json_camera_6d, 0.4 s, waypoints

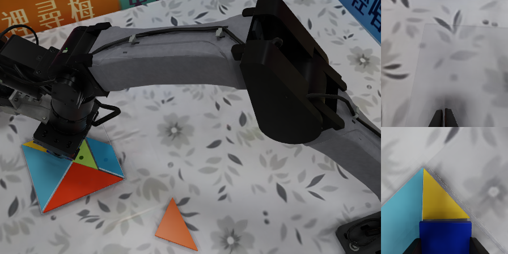R -219 24 678, -36 41 84, 29 -80 52, 47. L -328 -67 745, 65 6 76, 50 72 -48, 4. Camera 608, 1 -54 -84
{"right": {"position": [-0.219, 0.024, 0.678], "rotation": [-0.887, -0.431, -0.168, 0.293, -0.805, 0.516], "gripper": 0.047}, "left": {"position": [-0.328, -0.067, 0.745], "rotation": [0.579, -0.687, -0.439, 0.496, 0.724, -0.480], "gripper": 0.004}}

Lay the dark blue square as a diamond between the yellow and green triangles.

{"right": {"position": [-0.219, 0.021, 0.678], "rotation": [-0.884, -0.436, -0.167, 0.299, -0.803, 0.515], "gripper": 0.043}, "left": {"position": [-0.329, -0.063, 0.748], "rotation": [0.585, -0.693, -0.421, 0.498, 0.717, -0.488], "gripper": 0.005}}
